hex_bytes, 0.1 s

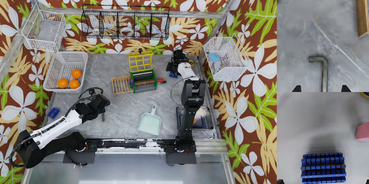R 300 895 691, 19 87 46, 93 0 -37, 91. L -235 856 383, -11 79 60, 98 -1 19, 45. Camera 981, 2 87 49, 100 -2 0

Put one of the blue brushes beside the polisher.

7E47FB87280B7FC7E6000800800800800800800800
